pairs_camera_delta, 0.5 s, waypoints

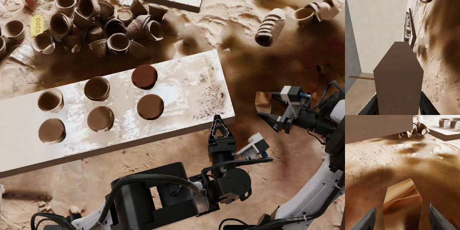R 275 -29 902, -82 -36 45, 53 -78 33, 68. L 117 21 800, -7 -92 39, 12 38 92, 51. Camera 859, 0 -38 -93

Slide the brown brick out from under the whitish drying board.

R: position x=+7 y=-15 z=-41 rotation rx=-0.5 ry=+1.7 rz=+0.6 grip=+12 | L: position x=+3 y=+25 z=+37 rotation rx=-1.6 ry=-3.6 rz=+2.6 grip=-40
